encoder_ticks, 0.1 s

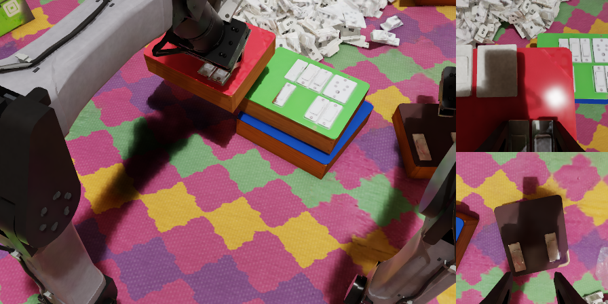R joints -30 93 75 -52 -2 -20, 322 -375 143, 31 -13 -94, -20 -98 7, 45. L joints -25 95 89 -52 5 4, 376 8 214, 43 -29 -86, -51 -86 3, 46. Camera -124 -3 710, 54 1 -84, 1 -100 0
1702,3102,2906,1452,2027,1824,45,1768,3130,3062,1451,2107,2091,46

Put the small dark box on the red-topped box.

1648,3162,2915,1492,1922,1701,46,1712,3180,3120,1430,2061,2041,1
